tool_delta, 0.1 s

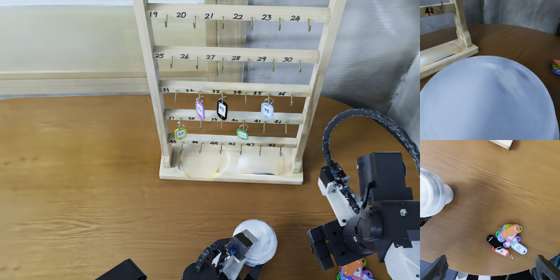R 206 788 279, -11 96 27, 93 1 36, 93. L 65 906 298, 67 31 67, 71 0 -71, 58. Camera 947, -1 86 51, 100 2 0

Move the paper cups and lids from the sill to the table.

R500500500500500500500 L490500503500500500498
